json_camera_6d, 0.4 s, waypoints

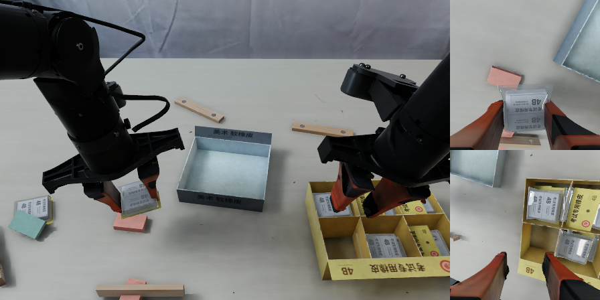R 151 58 451, -32 66 68, 95 17 27, 39. L -117 58 511, 18 67 72, 95 -32 6, 40. Camera 476, -1 -71 -71
{"right": {"position": [0.151, 0.058, 0.451], "rotation": [-0.061, -0.732, 0.679, 0.946, 0.174, 0.272], "gripper": 0.039}, "left": {"position": [-0.117, 0.058, 0.511], "rotation": [-0.271, -0.667, 0.694, 0.946, -0.318, 0.065], "gripper": 0.040}}

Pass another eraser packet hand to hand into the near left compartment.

{"right": {"position": [0.064, 0.047, 0.451], "rotation": [-0.021, -0.778, 0.628, 0.806, 0.359, 0.471], "gripper": 0.040}, "left": {"position": [-0.091, 0.041, 0.478], "rotation": [-0.665, -0.330, 0.670, 0.640, -0.714, 0.283], "gripper": 0.000}}
